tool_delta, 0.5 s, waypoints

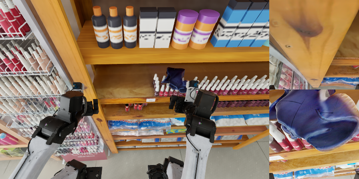R 228 536 376, -3 54 84, 99 15 -6, 95. L -233 542 365, -4 57 82, 100 1 5, 95. Camera 836, 0 78 63, 100 0 0

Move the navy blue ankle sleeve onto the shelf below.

R512503503520514558500
